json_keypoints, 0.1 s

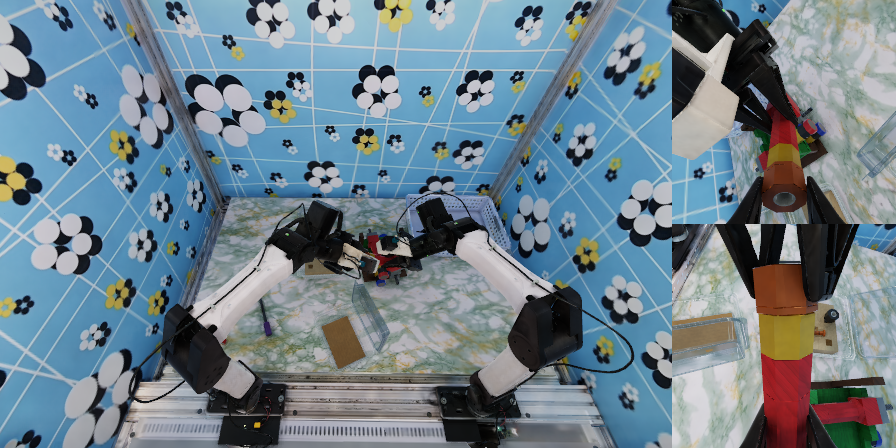R 310 -66 210, 4 74 -67, 97 13 20, 26. L 290 5 264, 23 -74 -63, -72 31 -62, 28. Camera -124 65 896, 64 1 -77, 1 -100 0
{"right": {"points": [305.1, -154.8, 290.2, 287.5, -68.4, 205.6, 332.1, -62.6, 214.7]}, "left": {"points": [261.8, 93.4, 339.9, 272.7, 12.3, 249.0, 307.0, -2.4, 278.7]}}

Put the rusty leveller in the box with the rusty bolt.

{"right": {"points": [305.2, -155.0, 290.3, 300.3, -66.9, 208.4, 319.7, -64.4, 212.4]}, "left": {"points": [262.4, 93.7, 339.9, 282.1, 7.0, 258.6, 298.4, 2.9, 269.4]}}
